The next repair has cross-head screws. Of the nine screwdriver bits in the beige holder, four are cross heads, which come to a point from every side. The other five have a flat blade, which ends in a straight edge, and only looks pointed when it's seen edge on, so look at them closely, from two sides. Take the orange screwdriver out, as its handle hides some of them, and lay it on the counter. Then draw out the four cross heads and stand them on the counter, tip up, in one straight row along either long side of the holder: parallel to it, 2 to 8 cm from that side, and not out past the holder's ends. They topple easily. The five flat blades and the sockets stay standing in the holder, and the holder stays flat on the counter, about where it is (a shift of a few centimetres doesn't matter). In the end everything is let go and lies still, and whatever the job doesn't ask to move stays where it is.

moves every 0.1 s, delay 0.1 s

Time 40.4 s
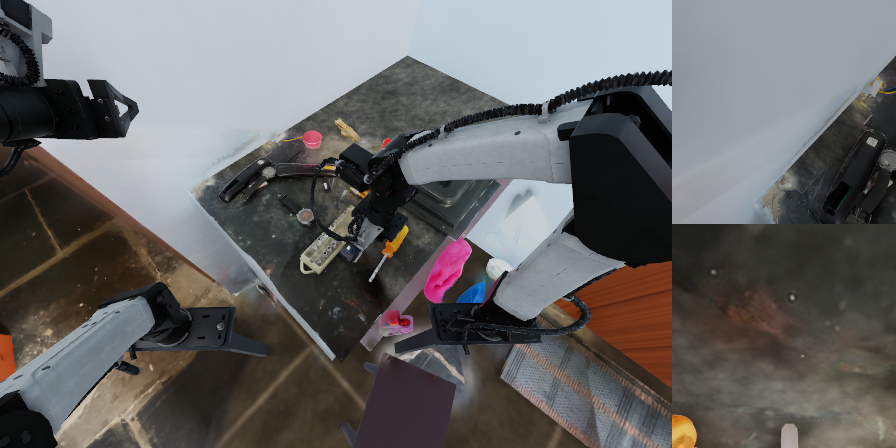C561 R525637317501600498423502563022 L413564337501555584600501498094

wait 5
R500488501
R500477501
R491462506
R481448512
R472456519
R471474519
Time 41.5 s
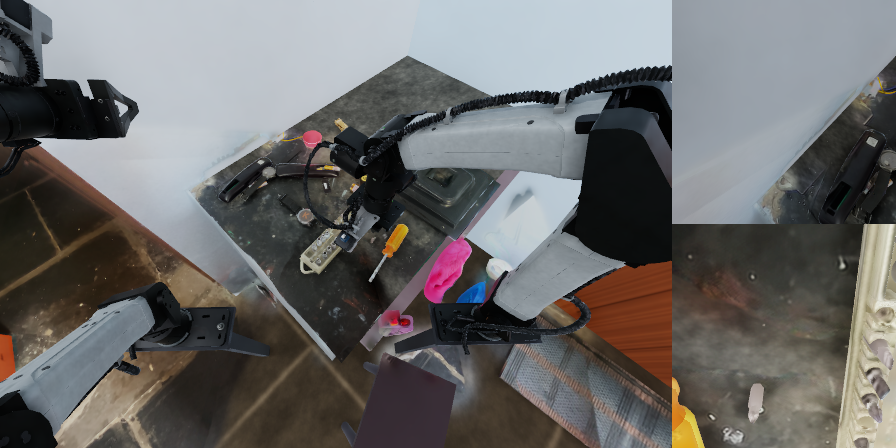C561 R518625323497600502423496563022 L413564337501555584600501498094

R475495514496501495500
R479508510495501494500
R481509508497501496500
R484508507498501498500
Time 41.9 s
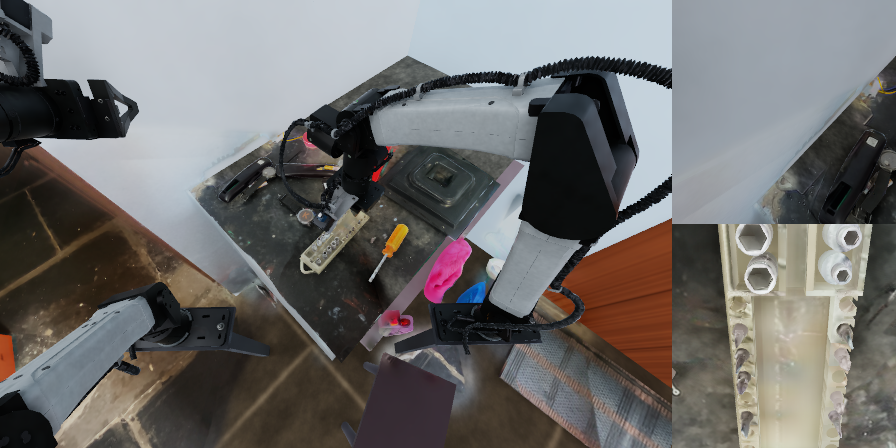C561 R510627329500600499423500564022 L413564337501555584600501498094

R486507506
R489504505
R491504503
R494505501
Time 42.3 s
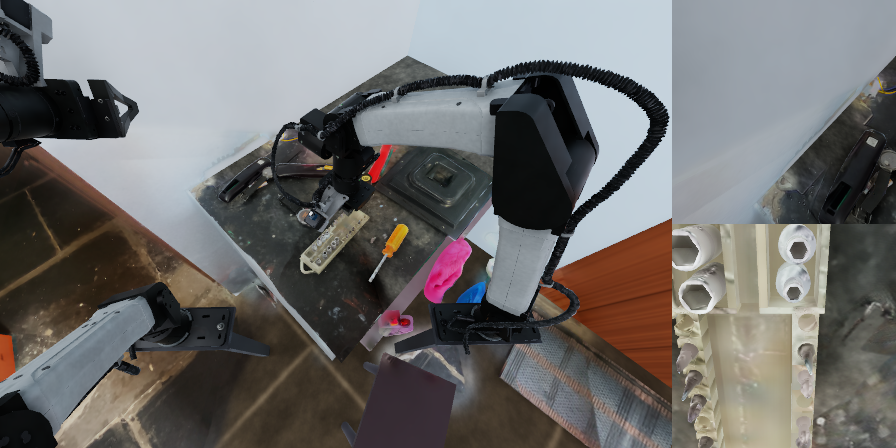C561 R508630331501600498423502564022 L413564337501555584600501498094

R494506500
R494508501
R495511500
R496512499
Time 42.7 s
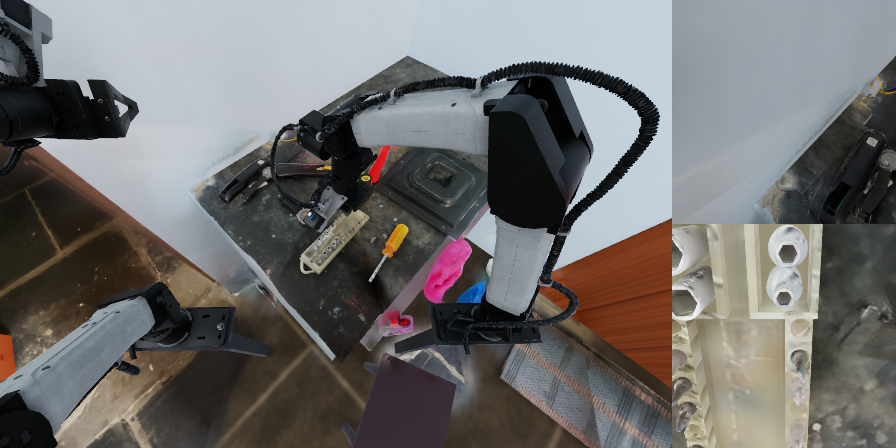C561 R507631331501600499423501564022 L413564337501555584600501498094

R497511498
R497508499
R497506499
R498505498
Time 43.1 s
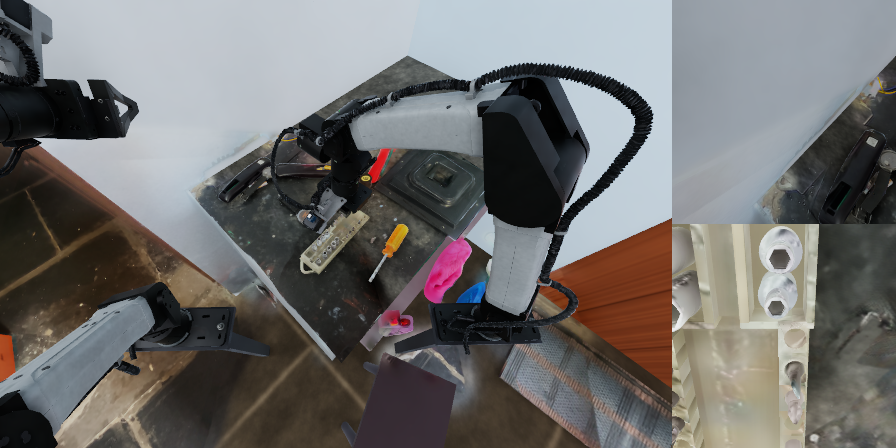C561 R507632331500600499423501564022 L413564337501555584600501498094

R498505498
R498505498
R498504498
R499502498
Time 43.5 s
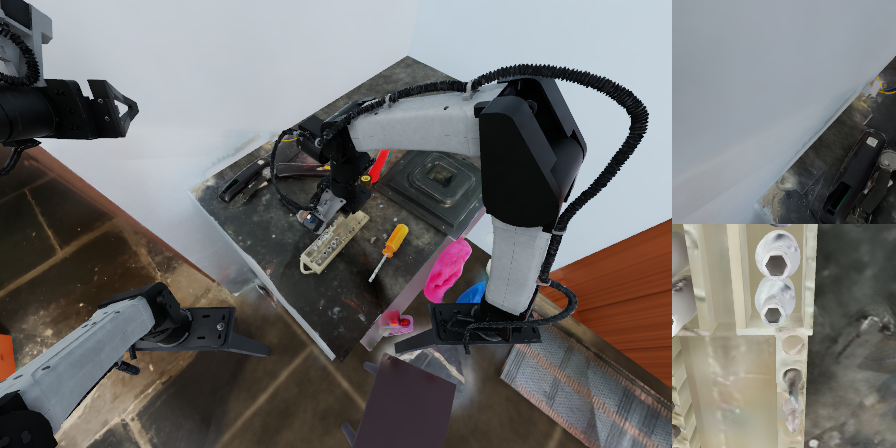C561 R506634331501600498423502564022 L413564337501555584600501498094

hold
hold
hold
R500499500500500500495
R500499500500500500495
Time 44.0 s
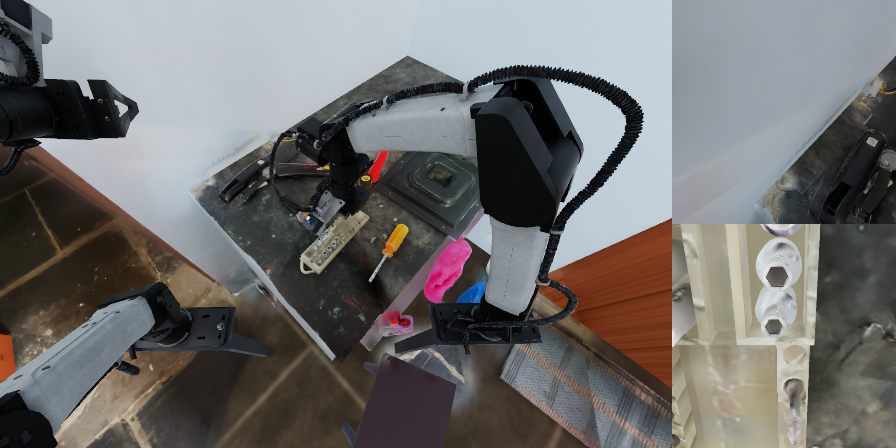C561 R506634331501600498423502564021 L413564337501555584600501498094

R500499500500500500495
R500499500500500500495
R500499500500500500495
R500499500500500500495
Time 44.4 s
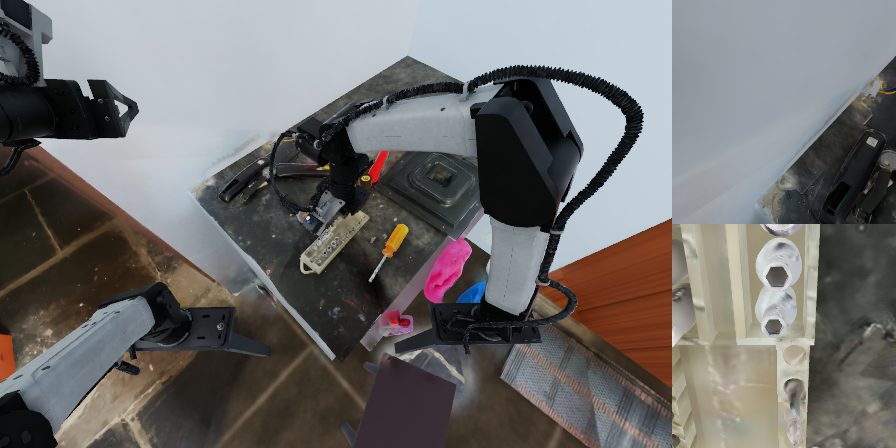C561 R506634331501600498423502564013 L413564337501555584600501498094

R500499500500500500495
R500499500500500500495
R500499500500500500495
hold
